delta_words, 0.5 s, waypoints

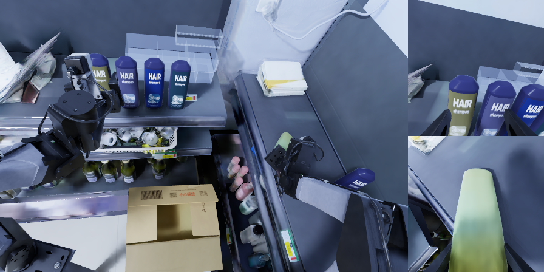R 400 645 386, 30 65 70, 79 24 -57, 56. L -170 432 431, -8 2 100, 98 -18 8, 66. Camera 698, 16 82 55, 98 -20 0

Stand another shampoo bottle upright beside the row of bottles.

R left 70 up 65 near 13 tipaway 12 ccw 14 tipleft 21 close 41 L right 53 down 41 near 28 tipnear 9 cw 16 tipright 18 close 1
